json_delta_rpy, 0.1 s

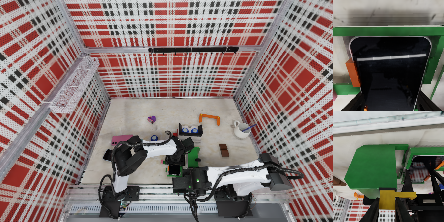R 81 -80 121, 50 -4 -87, 8 100 0, 20. L 162 2 29, -1 -1 -100, -9 -100 1, 71. Camera -122 51 885, 63 0 -77, 0 -100 0

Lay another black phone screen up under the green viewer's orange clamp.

{"right": {"grip": 0.07}, "left": {"position": {"x": -0.2, "y": 0.0, "z": 0.4}, "grip": 0.61}}
